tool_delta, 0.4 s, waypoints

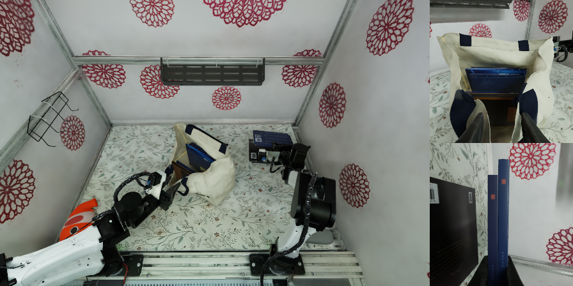R 287 743 605, -24 30 92, 5 -95 32, 16. L -155 662 361, 56 17 81, 82 1 -57, 43. Camera 881, 0 77 64, 100 0 0

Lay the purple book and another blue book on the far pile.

R498465509496503497484 L500500500500500500457
